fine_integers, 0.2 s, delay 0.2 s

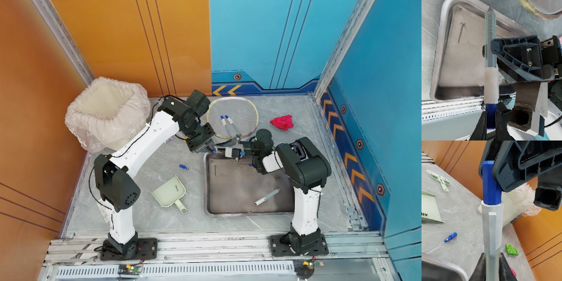R 343 -23 152, 9 100 0, 74 -6 67, 14. L 294 -7 219, -7 -49 -87, 41 -81 42, 10. Camera -120 -8 912, 55 1 -84, -2 -100 -2
34329,-2349,15226,-8576,-17190,-17828,1414,29384,-717,21900,25919,5401,-2314,1035

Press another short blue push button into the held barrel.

34394,-2379,14987,-8740,-17170,-17769,0,29389,-501,21821,26004,5499,-2190,0
